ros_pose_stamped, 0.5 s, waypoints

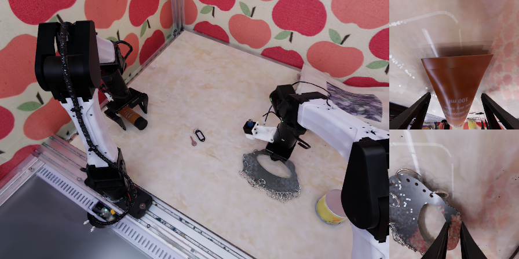R 334 -33 19, 2 -1 -100, 100 -1 2, 20. L 223 428 14, -5 -28 -96, 98 -18 0, 89. Camera -96 -13 696, 47 29 -83, 52 -86 -1
right_pose: {position: {x: 0.3345, y: -0.0335, z: 0.0186}, orientation: {x: 0.712, y: 0.702, z: 0.004, w: 0.009}}
right_gripper: {position: 0.0199}
left_pose: {position: {x: 0.2229, y: 0.4284, z: 0.0141}, orientation: {x: 0.761, y: 0.632, z: -0.109, w: 0.091}}
left_gripper: {position: 0.0894}

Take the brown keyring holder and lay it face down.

right_pose: {position: {x: 0.3341, y: -0.0346, z: 0.0174}, orientation: {x: 0.711, y: 0.703, z: 0.003, w: 0.008}}
right_gripper: {position: 0.0377}
left_pose: {position: {x: 0.2228, y: 0.4282, z: 0.0182}, orientation: {x: 0.761, y: 0.632, z: -0.109, w: 0.091}}
left_gripper: {position: 0.0293}
